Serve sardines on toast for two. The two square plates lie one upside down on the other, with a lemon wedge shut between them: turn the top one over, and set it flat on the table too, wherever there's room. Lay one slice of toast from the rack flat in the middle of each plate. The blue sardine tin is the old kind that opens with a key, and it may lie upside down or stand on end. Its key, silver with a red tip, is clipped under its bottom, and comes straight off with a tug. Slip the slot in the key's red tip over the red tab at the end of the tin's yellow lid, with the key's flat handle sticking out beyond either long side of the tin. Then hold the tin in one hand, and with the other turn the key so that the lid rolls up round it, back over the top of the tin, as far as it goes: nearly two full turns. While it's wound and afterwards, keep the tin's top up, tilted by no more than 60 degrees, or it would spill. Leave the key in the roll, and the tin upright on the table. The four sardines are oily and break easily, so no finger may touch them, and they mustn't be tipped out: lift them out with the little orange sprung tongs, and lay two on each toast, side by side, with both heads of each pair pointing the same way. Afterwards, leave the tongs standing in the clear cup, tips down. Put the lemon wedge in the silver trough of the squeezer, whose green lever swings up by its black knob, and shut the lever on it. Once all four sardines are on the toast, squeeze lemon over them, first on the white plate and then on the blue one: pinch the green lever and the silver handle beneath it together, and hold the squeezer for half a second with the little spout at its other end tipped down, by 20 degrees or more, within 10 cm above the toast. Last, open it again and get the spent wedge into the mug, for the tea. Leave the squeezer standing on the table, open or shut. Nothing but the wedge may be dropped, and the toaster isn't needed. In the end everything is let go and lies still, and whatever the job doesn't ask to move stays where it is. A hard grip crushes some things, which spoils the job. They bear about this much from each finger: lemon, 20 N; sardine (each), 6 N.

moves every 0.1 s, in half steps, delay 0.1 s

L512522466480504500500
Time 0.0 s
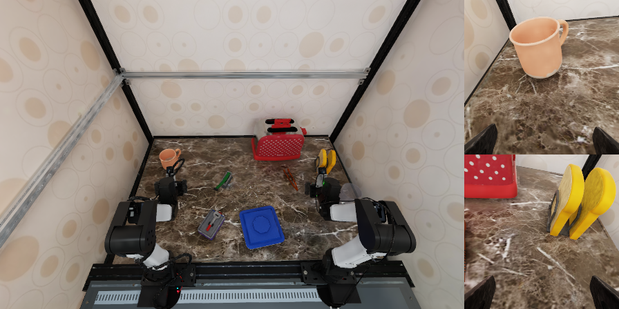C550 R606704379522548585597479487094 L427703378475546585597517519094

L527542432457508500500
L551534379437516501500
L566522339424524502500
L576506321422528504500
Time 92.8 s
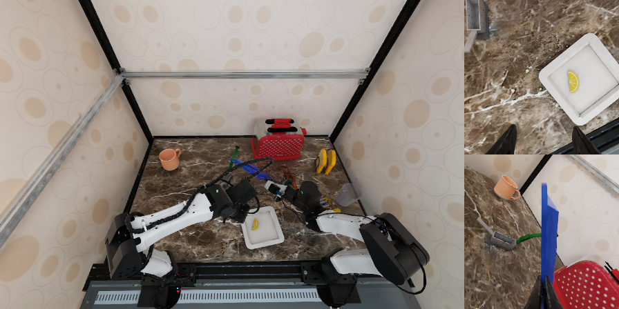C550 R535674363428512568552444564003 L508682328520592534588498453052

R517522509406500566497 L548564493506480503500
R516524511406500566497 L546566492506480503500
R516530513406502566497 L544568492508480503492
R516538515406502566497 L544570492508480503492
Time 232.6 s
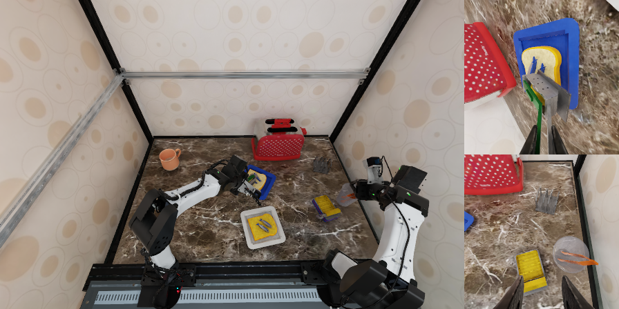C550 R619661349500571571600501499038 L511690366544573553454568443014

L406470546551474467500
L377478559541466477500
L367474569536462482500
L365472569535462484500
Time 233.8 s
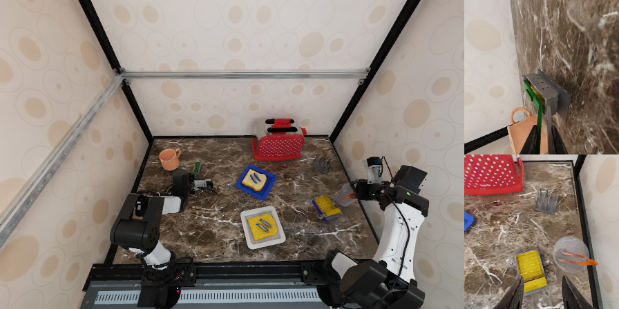C550 R619661349500571571600501499038 L451707385509552585496585448014

L510502502512506500500
L509482506514506499500
L509482504514506501500
L508484501512506500500
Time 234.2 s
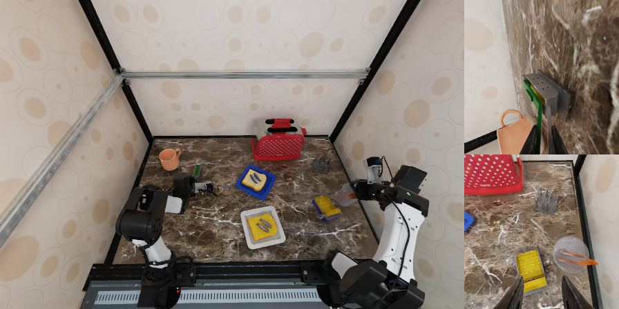C550 R619661349500571571600501499038 L451709385509551585496586449014

L508486499510506500500
L509488498510506500500
L508488499508506499500
L508488503508506499500
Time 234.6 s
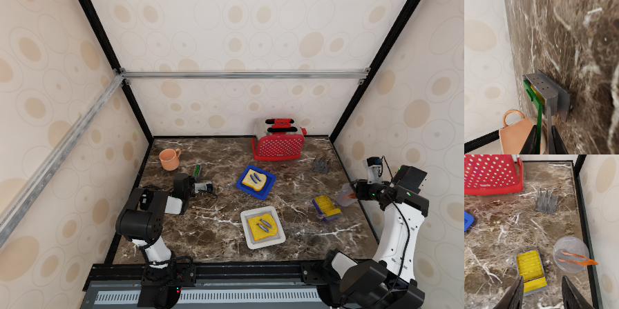C550 R619661349500571571600501499038 L451708385510550586495587451014

L505488505506504499500
L502492502
hold
hold
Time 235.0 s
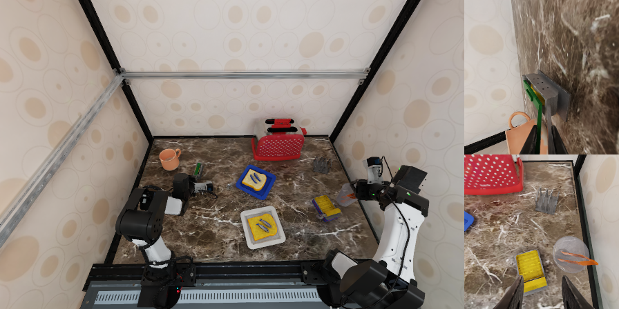C550 R619661349500571571600501499038 L452707385512547588495589454014

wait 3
L498508500
L498514500
L500520498
L500522500
L500520500
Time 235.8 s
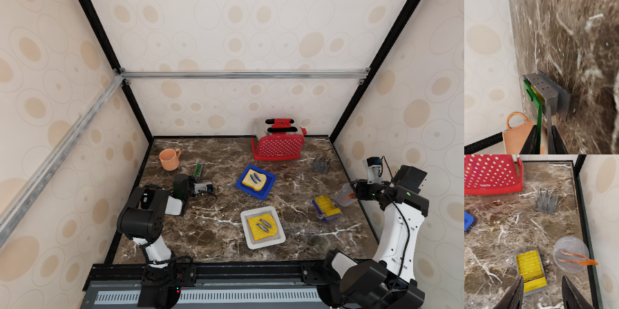C550 R619661349500571571600501499038 L452709385512548587495588453014

L500510502
L499502504
hold
hold
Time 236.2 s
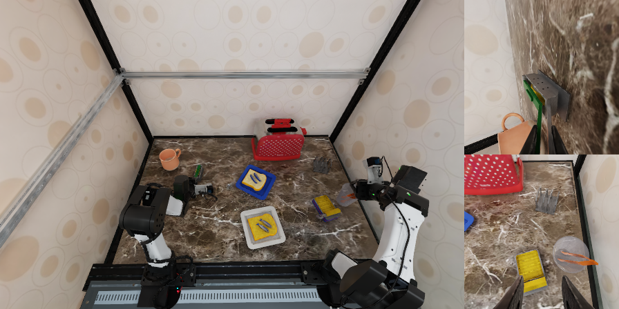C550 R619661349500571571600501499038 L452710385512547587495588453014

hold
hold
hold
hold
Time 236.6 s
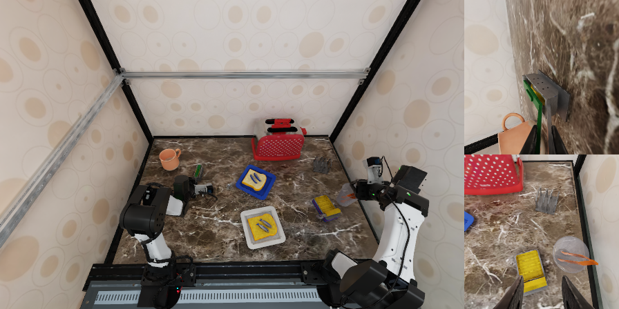C550 R619661349500571571600501499038 L452711385512547587495588453014

hold
hold
L500500500500500500514
L500500500500500500508
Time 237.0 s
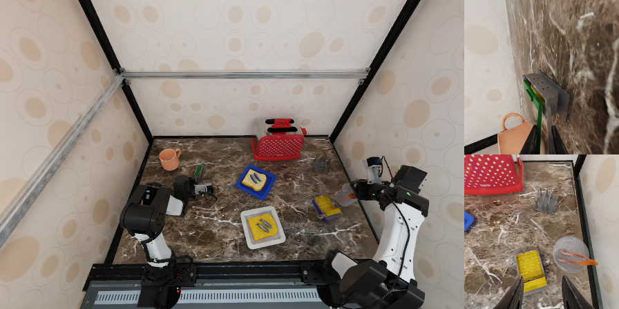C550 R619661349500571571600501499038 L452710385512546588495589454018

hold
L499510496
L501510496
L499508496
